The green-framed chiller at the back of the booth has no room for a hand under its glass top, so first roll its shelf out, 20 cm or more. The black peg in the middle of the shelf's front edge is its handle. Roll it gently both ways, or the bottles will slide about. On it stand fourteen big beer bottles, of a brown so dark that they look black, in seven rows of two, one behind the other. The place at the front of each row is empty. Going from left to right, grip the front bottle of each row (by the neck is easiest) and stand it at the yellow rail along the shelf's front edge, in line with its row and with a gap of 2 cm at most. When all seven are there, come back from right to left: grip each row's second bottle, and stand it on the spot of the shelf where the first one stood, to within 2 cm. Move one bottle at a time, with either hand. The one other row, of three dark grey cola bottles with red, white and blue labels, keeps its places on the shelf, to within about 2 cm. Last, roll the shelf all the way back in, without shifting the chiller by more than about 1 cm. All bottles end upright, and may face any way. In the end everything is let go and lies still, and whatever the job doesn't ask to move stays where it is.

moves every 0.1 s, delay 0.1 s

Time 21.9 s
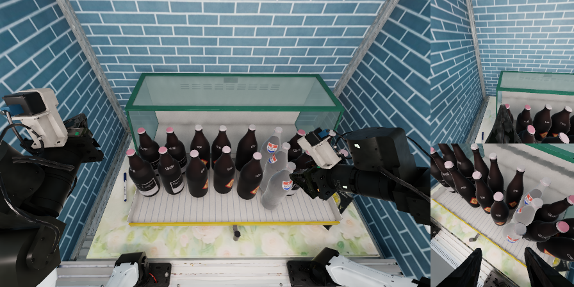C550 R557603313462571559584499555059 L431563322491500600600499509000

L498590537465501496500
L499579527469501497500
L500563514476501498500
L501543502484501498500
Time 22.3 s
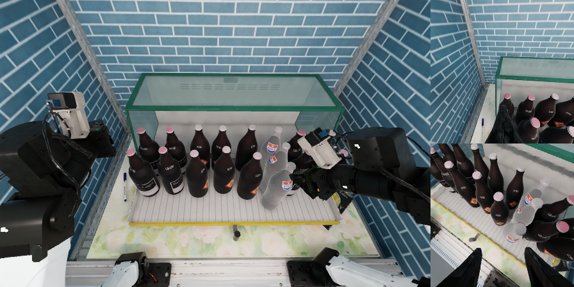C550 R557603313462571559584499555059 L430577332491519598600500510000

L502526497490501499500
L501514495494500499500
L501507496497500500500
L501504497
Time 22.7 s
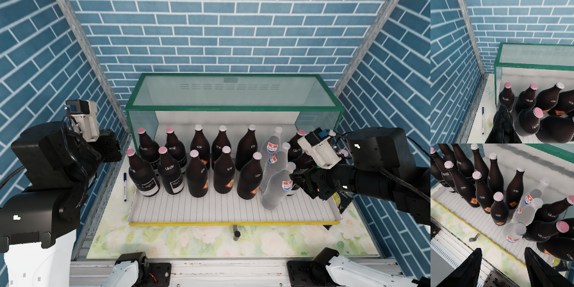C550 R557603313462571559584499555059 L430585333491530595600500510000

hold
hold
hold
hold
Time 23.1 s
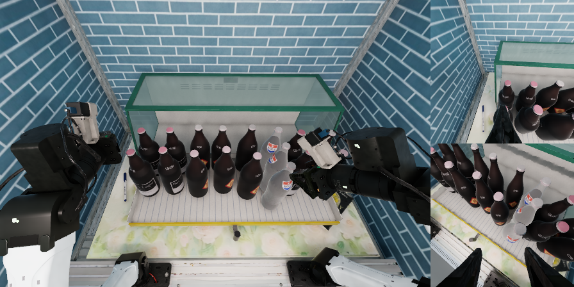C550 R557603313462571559584499555059 L430586332491531595600500509000

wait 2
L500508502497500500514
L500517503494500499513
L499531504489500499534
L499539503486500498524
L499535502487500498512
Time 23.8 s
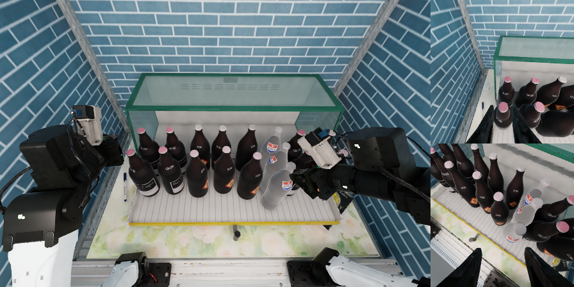C550 R557603313462571559584499555059 L430593333491538592600500509036

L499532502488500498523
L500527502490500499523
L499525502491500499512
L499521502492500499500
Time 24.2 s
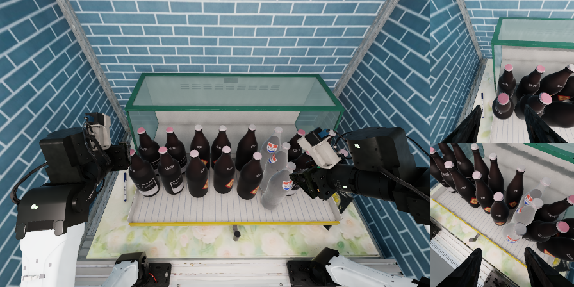C550 R557603314462571559584499555059 L430601334492548587600500509059

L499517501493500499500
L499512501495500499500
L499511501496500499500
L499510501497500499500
